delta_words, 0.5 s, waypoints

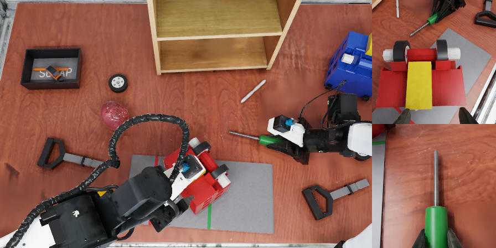R 225 841 290, -74 65 19, 25 -1 97, 22. L -8 682 138, 56 73 39, 57 0 -82, 51. Camera 855, 0 93 37, 100 0 0

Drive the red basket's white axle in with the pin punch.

R close 22 L right 77 up 52 away 2 tipaway 3 cw 4 tipright 4 open 42
